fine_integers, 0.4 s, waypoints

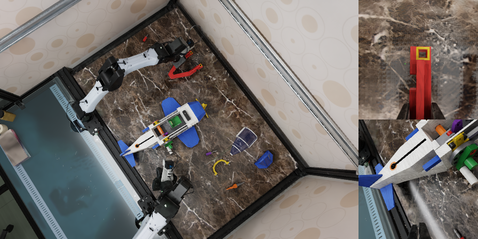R 156 -144 173, 5 74 -68, 75 -48 -46, 3. L 584 264 49, 45 -1 -89, -1 -100 0, 21. Camera 262 -157 1346, 9 12 -99, 81 -59 0
15632,-14428,17273,-21651,-9489,-4829,273,58384,26387,4923,30490,-163,7320,2051

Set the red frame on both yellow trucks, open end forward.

15631,-14427,17270,-21649,-9494,-4848,236,56575,24425,19810,30013,-245,8598,0
